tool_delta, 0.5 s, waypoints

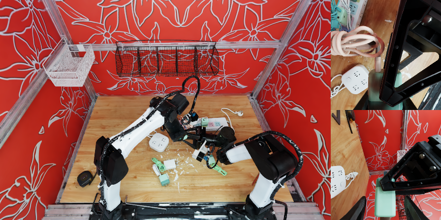R 83 688 426, -99 -7 14, 8 -99 6, 58. L 53 679 420, 29 95 11, 42 -3 -91, 41. Camera 880, -1 76 65, 100 1 0

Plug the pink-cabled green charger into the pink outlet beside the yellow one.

R499500500500500500460 L500500500500500500459
